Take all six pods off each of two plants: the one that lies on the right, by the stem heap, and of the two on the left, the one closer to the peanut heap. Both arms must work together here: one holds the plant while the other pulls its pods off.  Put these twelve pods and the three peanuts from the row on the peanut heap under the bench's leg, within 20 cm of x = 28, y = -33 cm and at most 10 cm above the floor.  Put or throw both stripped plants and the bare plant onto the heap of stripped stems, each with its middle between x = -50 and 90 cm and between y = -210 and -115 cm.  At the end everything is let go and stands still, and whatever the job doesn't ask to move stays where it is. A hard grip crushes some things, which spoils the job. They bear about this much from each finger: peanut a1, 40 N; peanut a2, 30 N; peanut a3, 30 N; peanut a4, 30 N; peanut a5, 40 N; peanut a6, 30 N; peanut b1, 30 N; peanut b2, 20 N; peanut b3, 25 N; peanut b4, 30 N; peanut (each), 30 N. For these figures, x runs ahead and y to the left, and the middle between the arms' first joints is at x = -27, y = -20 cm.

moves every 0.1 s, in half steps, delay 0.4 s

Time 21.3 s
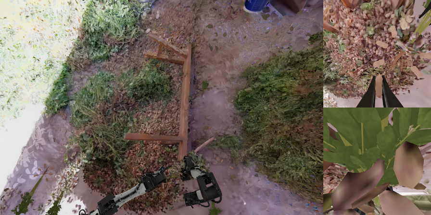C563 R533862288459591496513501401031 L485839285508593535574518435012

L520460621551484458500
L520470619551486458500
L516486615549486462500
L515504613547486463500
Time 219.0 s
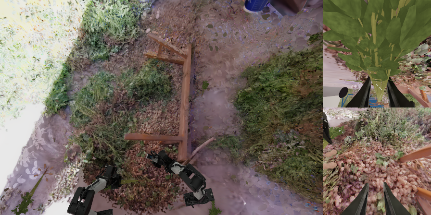C563 R477847316427565522524495597032 L423865277541591500497502600032

R509478410479440477500
R510482404477438477500
R512490403473442475500
R523506414473456477500
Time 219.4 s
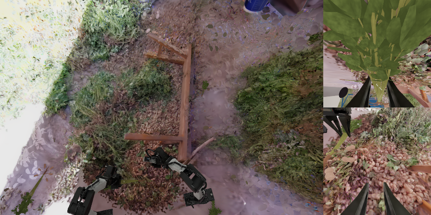C563 R475844311430571501498498600032 L423865277541591500497502600032

R528510417473462477500
R529508423474466479500
R520500432476468481500
R518496436478472483500
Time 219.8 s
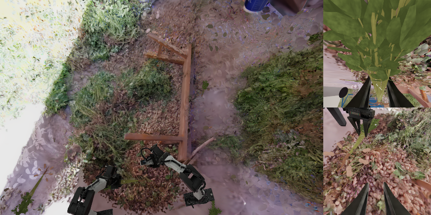C563 R471839305437576482473500596032 L423865277541591500497502600032

R521496440478476485500
R523496440476478485500
R523496442476478485500
R521494444478478485500
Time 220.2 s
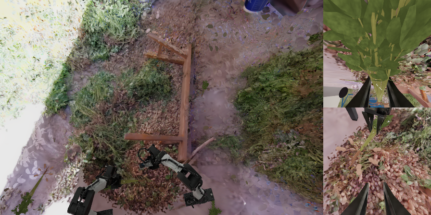C563 R471839300446579472459505591032 L423865277541591500497502600032

R521496446479484487500
R522496450479490487500
R523498457479494489500
R523498460479496489500
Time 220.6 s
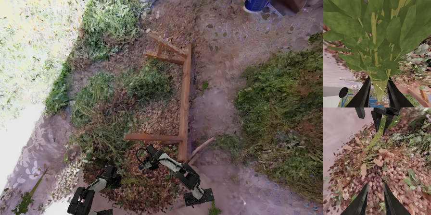C563 R471838298452580465451508587032 L423865277541591500497502600032

R520496464481496490500
R518496464481496492500
R518496468483496492500
R515498474487498492500
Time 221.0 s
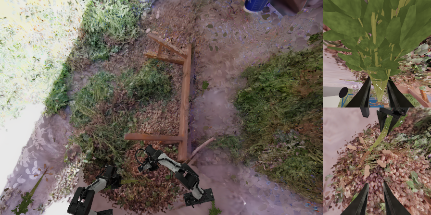C563 R471838296454581463447509585032 L423865277541591500497502600032

R512500481491498493500
R507500489495500495500
R504500497
hold
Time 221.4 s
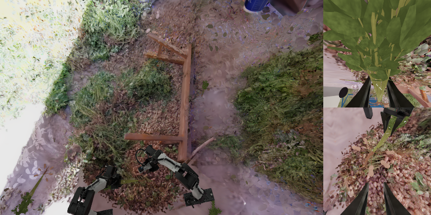C563 R472838294456580459446513583032 L423865277541591500497502600032

hold
hold
hold
R496508498
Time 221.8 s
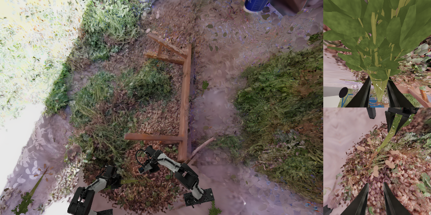C563 R474838291458579455446519582032 L423865277541591500497502600032

R491514493
R480534483500498500500
R471552474
R469560472500500500495
R471556474500502500495
R480544485
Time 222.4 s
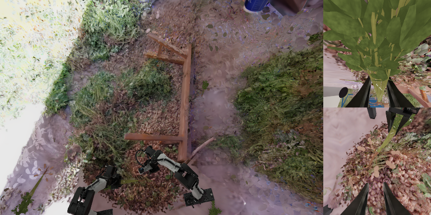C563 R473838290459579454446519582032 L423865277541591500497502600032

R485534492502506502500
R492526497502506502500
R494522497
R496518500
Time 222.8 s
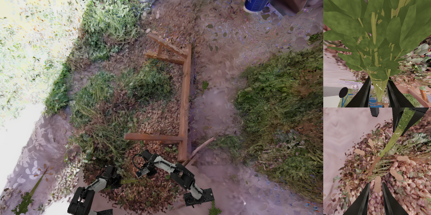C563 R469845285461579452443520580027 L423865277541591500497502600032

R500516498
R502516496500504498495
R502514496500504498495
R504514497500504498494
